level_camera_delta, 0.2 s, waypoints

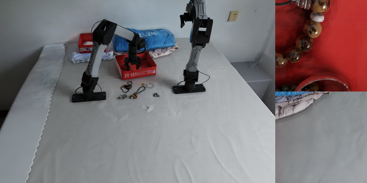R 330 555 1380, -8 88 46, 99 2 12, 92. L -36 837 1292, -2 100 -4, 97 3 23, 61. Camera 856, 0 62 78, 100 0 0

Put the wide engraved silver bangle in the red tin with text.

R500500500 L510448511508503493501
